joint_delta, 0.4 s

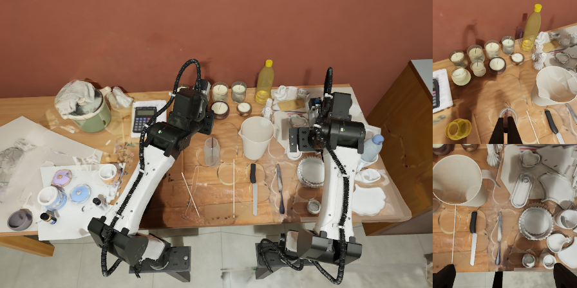R joints -13 76 98 -84 -6 -11, 271 -266 319, 47 -1 -88, -2 -100 0, 94. L joints -28 82 94 -48 -6 -5, 366 43 360, 76 -29 -58, -35 -94 0, 4. Camera -139 13 1000, 52 0 -85, -4 -100 -2

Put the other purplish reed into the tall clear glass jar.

R500500500500500500501 L476522527459472475496
